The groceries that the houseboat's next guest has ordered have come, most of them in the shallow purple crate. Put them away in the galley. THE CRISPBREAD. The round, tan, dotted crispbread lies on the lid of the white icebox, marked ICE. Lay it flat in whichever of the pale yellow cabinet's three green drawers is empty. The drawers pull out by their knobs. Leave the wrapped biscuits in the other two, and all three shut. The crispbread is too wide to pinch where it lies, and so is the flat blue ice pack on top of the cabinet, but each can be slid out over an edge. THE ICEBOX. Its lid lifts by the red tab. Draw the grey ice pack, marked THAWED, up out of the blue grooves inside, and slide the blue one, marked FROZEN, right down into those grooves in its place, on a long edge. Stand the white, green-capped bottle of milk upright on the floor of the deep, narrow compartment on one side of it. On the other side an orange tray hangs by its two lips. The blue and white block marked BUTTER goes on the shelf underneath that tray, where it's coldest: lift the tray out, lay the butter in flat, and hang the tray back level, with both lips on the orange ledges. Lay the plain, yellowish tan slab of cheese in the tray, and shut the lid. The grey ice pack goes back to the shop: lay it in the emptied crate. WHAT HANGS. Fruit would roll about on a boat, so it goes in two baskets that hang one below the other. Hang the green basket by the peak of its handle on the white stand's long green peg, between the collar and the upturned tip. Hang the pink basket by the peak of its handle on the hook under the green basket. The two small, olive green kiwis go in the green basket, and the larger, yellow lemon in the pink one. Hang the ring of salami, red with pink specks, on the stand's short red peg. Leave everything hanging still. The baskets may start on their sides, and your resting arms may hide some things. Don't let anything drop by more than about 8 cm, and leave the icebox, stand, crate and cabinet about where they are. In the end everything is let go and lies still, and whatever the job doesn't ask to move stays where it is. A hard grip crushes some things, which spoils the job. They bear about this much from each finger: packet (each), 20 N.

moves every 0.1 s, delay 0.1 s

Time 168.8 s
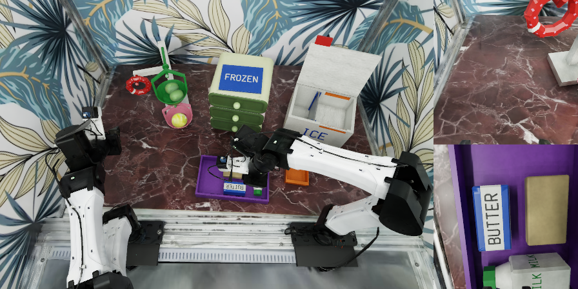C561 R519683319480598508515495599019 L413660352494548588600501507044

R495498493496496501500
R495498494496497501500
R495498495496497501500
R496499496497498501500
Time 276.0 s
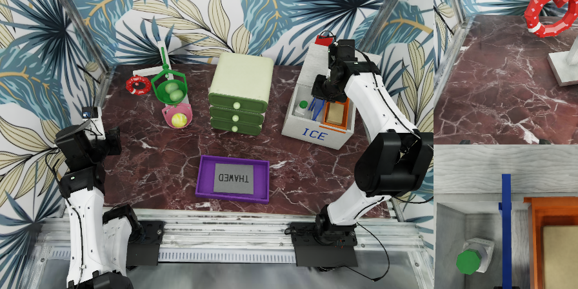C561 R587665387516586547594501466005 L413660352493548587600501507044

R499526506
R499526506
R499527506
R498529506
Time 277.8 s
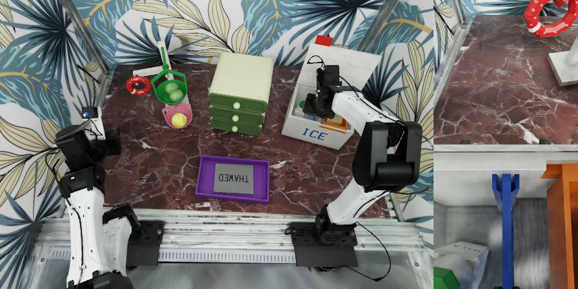C561 R587685387517587547594500467005 L413660352493548587600501507044

hold
hold
R498501499
R498501499
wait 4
R499501499500500500514
R499500499500500500513
R500500499500500500510
R500497502
R500496502
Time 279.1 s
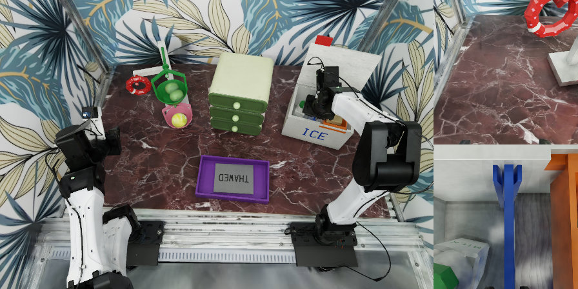C561 R587686386516587546594500467016 L413660352493548587600501507044

R500497502
R500489493499501499500
R499480484498501499500
R497458488503501497500
R497434496510502495500
R495415518519501492500
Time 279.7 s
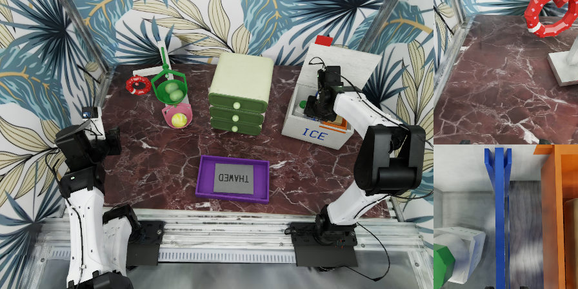C561 R587680383517587546594500466016 L413660352493548587600501507044

R493408533525501491500
R494410539526501490500
R494413539526501489500
R494416539526501490500
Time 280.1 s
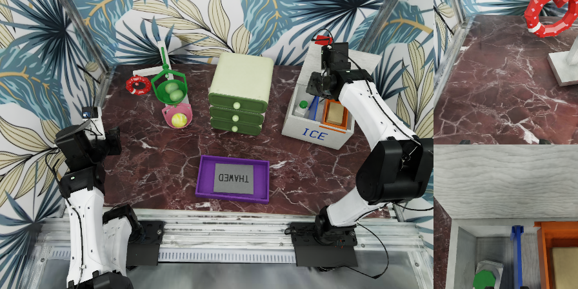C561 R584653394523572566594501466016 L413660352493548587600501507044

R493420539525501490500
R495437534520501491500
R495451528515501492500
R496466519511500494500
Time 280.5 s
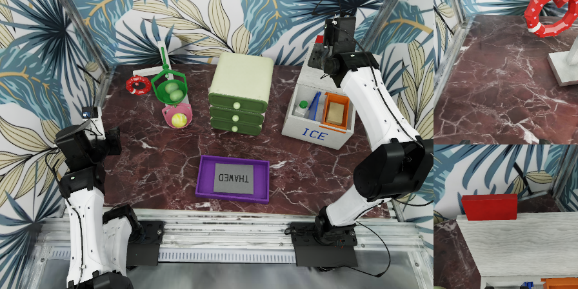C561 R582632404527554579594502466016 L413660352493548587600501507044

R496473515508500495500
R497481510506500496500
R497485508505500497500
R497489505504500497500
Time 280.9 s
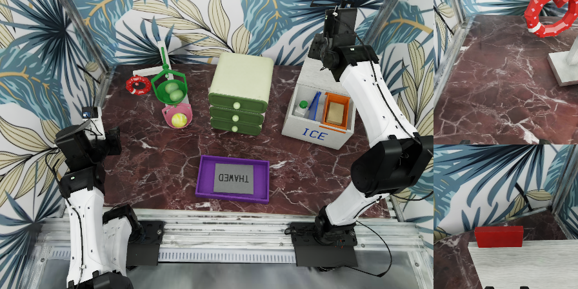C561 R582628406529550582594502466016 L413660352493548587600501507044

R497490505503500497500
R497490505503500497500
R497490505503500498500
R497492504503500498500
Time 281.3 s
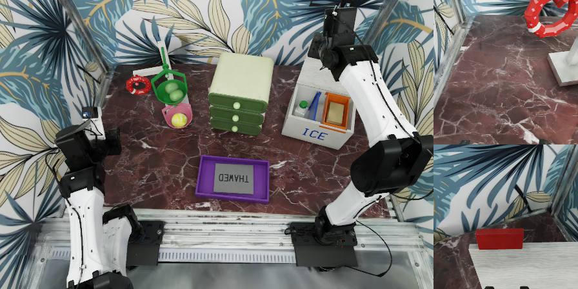C561 R581627407529549582594501466016 L413660352493548587600501507044

R499494503
R500496502
R500498501
hold
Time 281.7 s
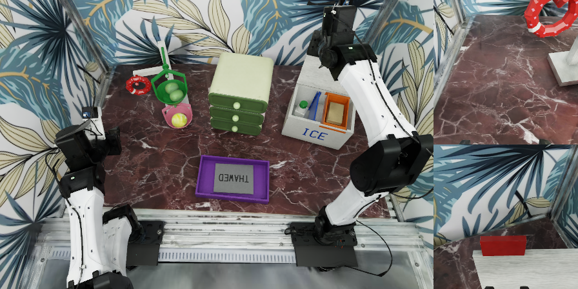C561 R581625408530547583594500466016 L413660352493548587600501507044

hold
hold
hold
R502505512501499501540
R503509523501498501540
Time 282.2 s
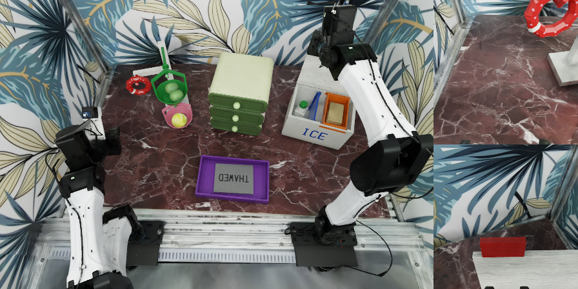C561 R581625408530547583594500466035 L413660352493548587600501507044

R506515531501498501531
R508518532500498501510
R511515527500499501505
R511509523
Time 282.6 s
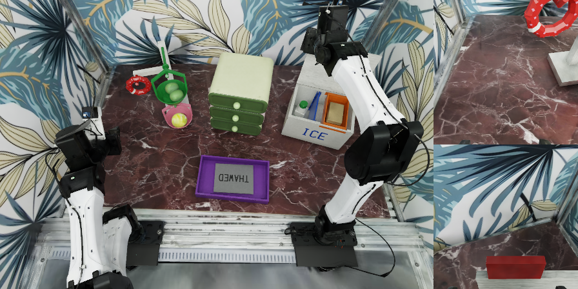C561 R582632418529548583594499467065 L413660352493548587600501507044

R508505517
R507504513501499501500
R506502508
R505501505
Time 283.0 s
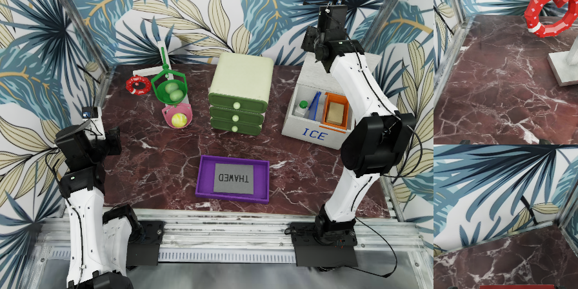C561 R584634422529547583594500467065 L413660352493548587600501507044

R504500502
R504500501
R504500501
R505500501
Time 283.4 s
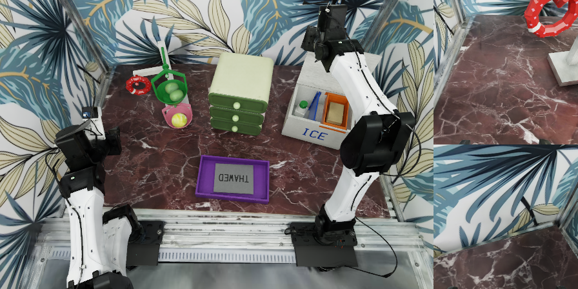C561 R584634423529547583594500467065 L413660352493548587600501507044

R504500501
R502500501
hold
hold
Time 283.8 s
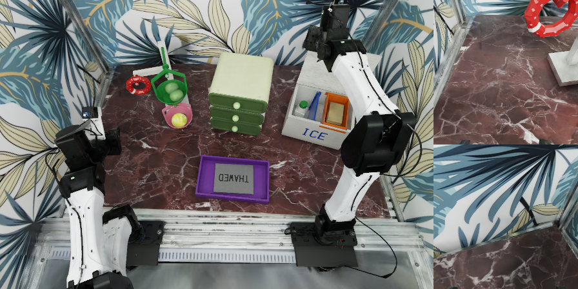C561 R585634423529547583594501467065 L413660352493548587600501507044

hold
hold
R500500500500500500495
R500501500500500500495
R500501500500500500494
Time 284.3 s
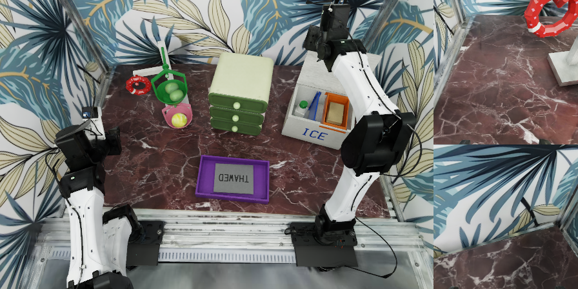C561 R585634423528547583595501468061 L413660352493548587600501507044

R500501500500500500494
R500501500500500500494
R500501500499500500494
R499501500499500500494
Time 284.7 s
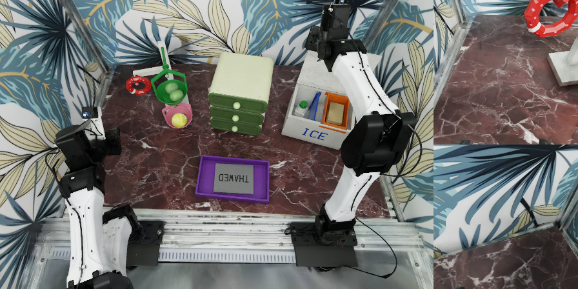C561 R585633423529547583594501467053 L413660352493548587600501507044

R499501499499500500494
R500501499499500500494
R500501499499500500494
R500501498499500500495
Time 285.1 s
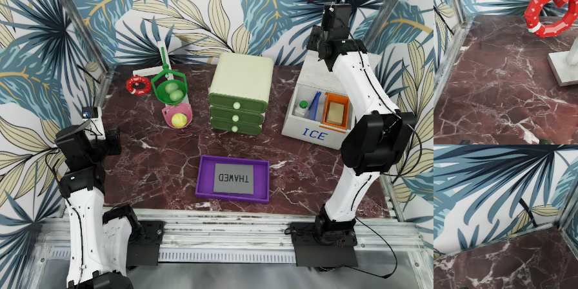C561 R586634423529547583594501467050 L413660352493548587600501507044

R500500498500500500495
R497497487501501500507
R494494475502502499500
R490494463503502499500
R488495453503502499500
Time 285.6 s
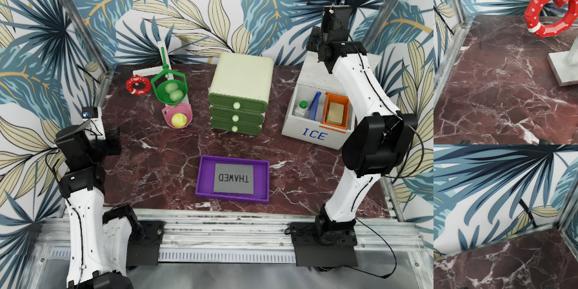C561 R585633421529545584594501467050 L413660352493548587600501507044

R487499451502502500500
R488502453502502501500
R488506455503502501500
R488508455503502501500
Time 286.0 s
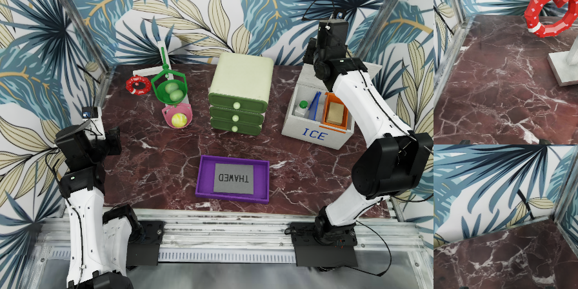C561 R580633406530543585594500467050 L413660352493548587600501507044

R489512456503502501500
R489515458503502501500
R490518460504503501500
R490520462504503501500
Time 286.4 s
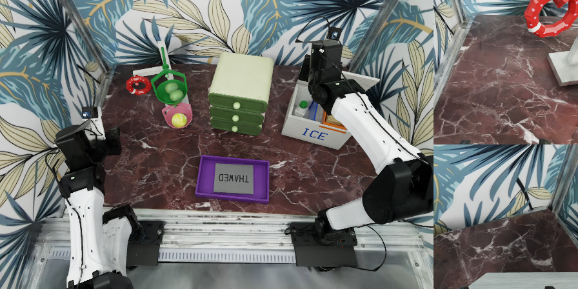C561 R576637393530541586594500467050 L413660352493548587600501507044

R491523464504502501500
R491526466504502501500
R492528468505502501500
R492530471505502502500
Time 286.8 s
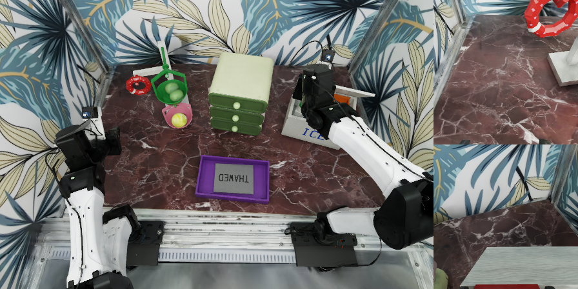C561 R572645383531538587594500467050 L413660352493548587600501507044

R492532474505502502500
R493534477505502502500
R493537480505502503500
R493540482504501503500
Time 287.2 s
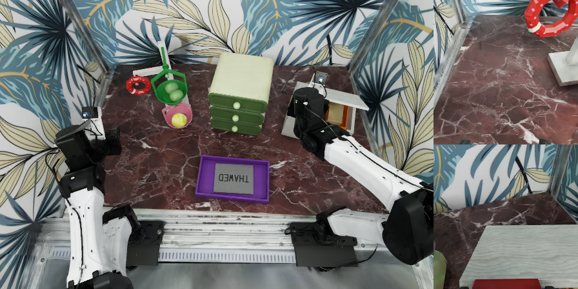C561 R569655376531534589594501466050 L413660352493548587600501507045

R494542485503500503500
R495544488502500502500
R496539491
R498532495502500503500
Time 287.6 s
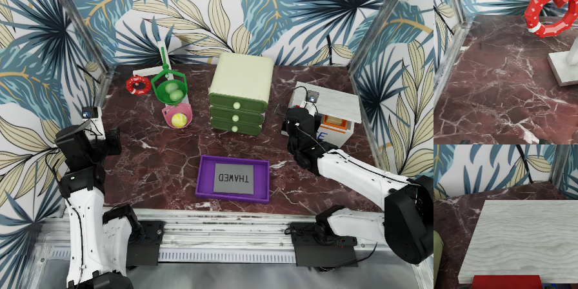C561 R568668371532534589594499466050 L413660352493548587600501507045

R499525496502500502500
R499524496500499502500
R499517496
R500510497
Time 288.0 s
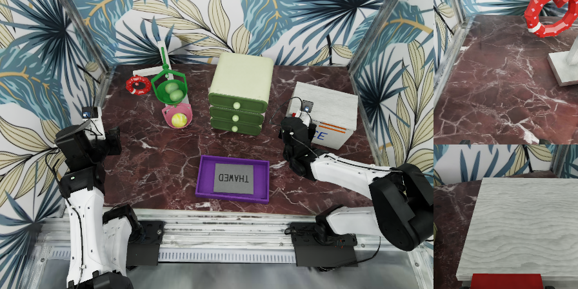C561 R567675371532535588594498466050 L413660352493548587600501507045

R500505497
R500504497
R499504497
R499504497
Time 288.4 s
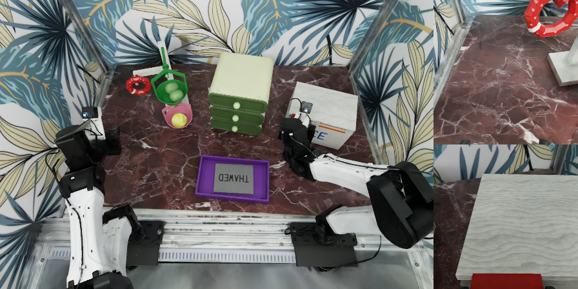C561 R567675371532534588594498467050 L413660352493548587600501507045

R500504497
R500504498
R500503498
R499502498
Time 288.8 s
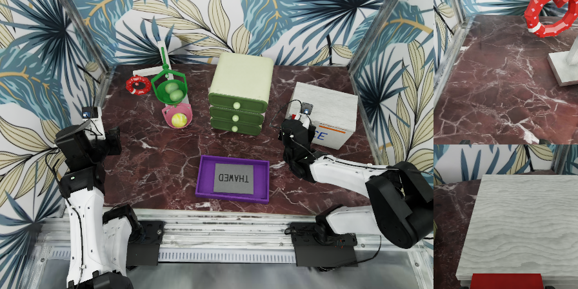C561 R567676370531533589594499467050 L413660352493548587600501507045

R500502498
R500502499
R501502499
hold
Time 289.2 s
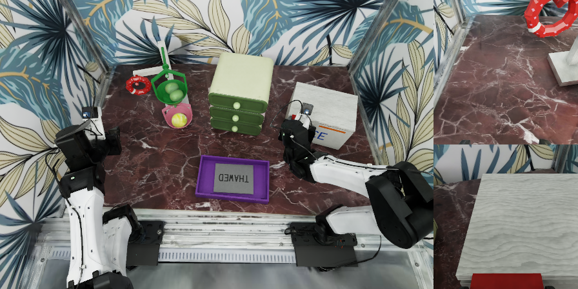C561 R567676370531534589594500467050 L413660352493548587600501507045

hold
hold
R500501499500500500516
R500500499500500500516
R501497500501501498510
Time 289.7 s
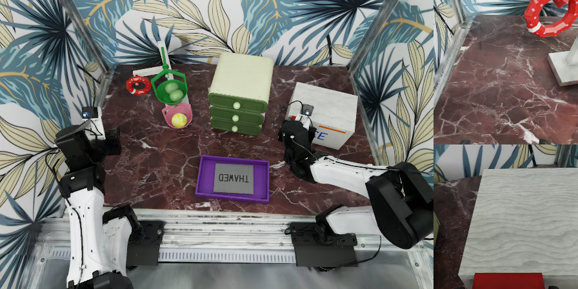C561 R567678370529536589595503468065 L413660352493548587600501507045

R502494502502502497500
R503494502502502496500
R503494502502502496500
R503495491500503496500
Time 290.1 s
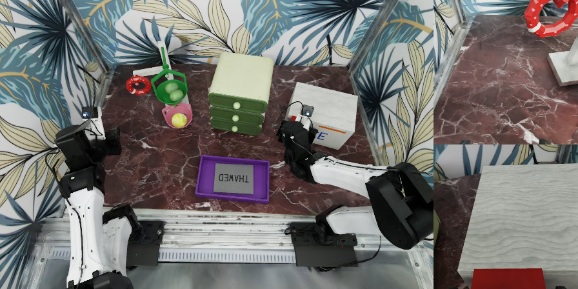C561 R567678369529536589595502468065 L413660352493548587600501507045

R503496481497504495500
R499491471497503496500
R498488467497503497500
R498488470497503498500
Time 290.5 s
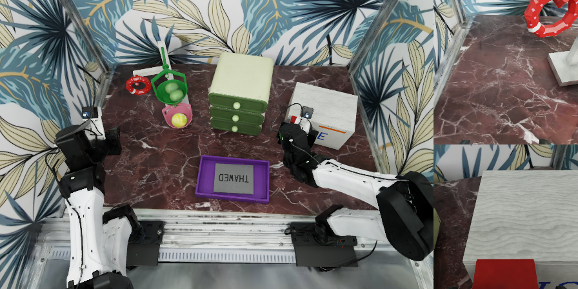C561 R566674365531534589594501467065 L413660352493548587600501507045

R498489475497503498500
R498489483499502499500
R496487489500501500500
R498491494
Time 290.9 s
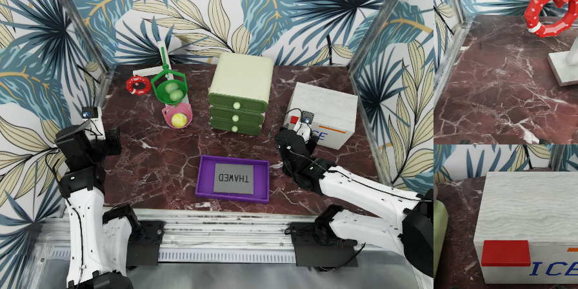C561 R563669357530534589595500468065 L413660352493548587600501507045

R499494498
R500496499
R500497499
R499496500
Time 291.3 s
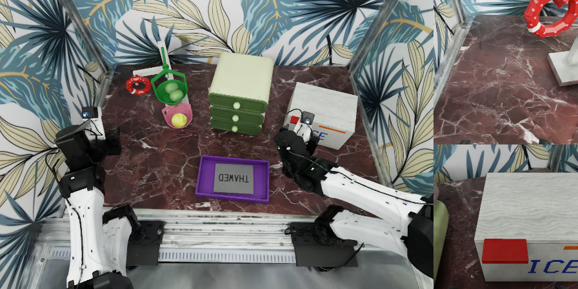C561 R563669357531535589595500467065 L413660352493548587600501507045

R499496500
R499496500
R500498500
hold
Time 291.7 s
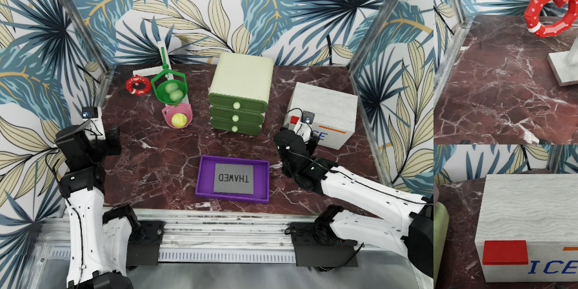C561 R563668357531535588594500467065 L413660352493548587600501507045

hold
hold
hold
hold
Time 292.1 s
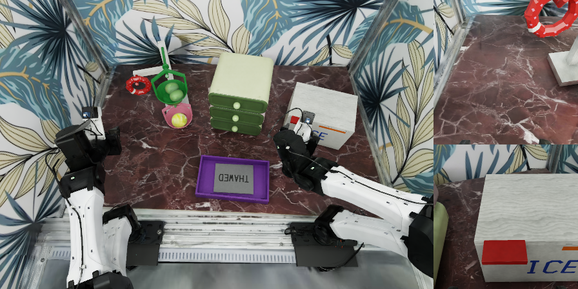C561 R563668357531535588594500467065 L413660352493548587600501507045

hold
hold
hold
hold
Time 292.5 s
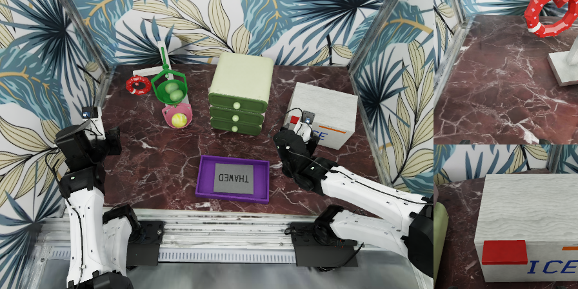C561 R563668357531535588594500467065 L413660352493548587600501507045

hold
hold
hold
hold
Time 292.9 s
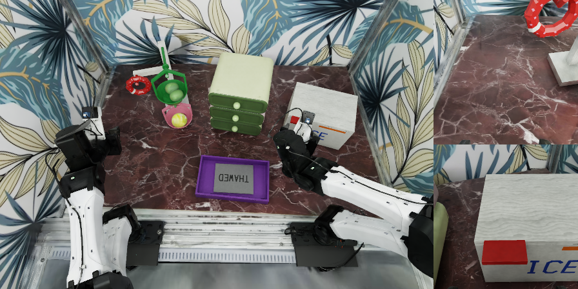C561 R563668357531535588594500467065 L413660352493548587600501507045

done
